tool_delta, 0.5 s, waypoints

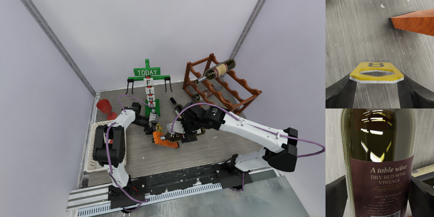R 112 650 256, -49 87 0, -26 -14 96, 74. L -36 743 321, 89 46 -8, -7 -4 -100, 52. Camera 824, 0 84 54, 100 1 0

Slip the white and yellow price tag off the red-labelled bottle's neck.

R500499499500499500484 L490495511500507505495
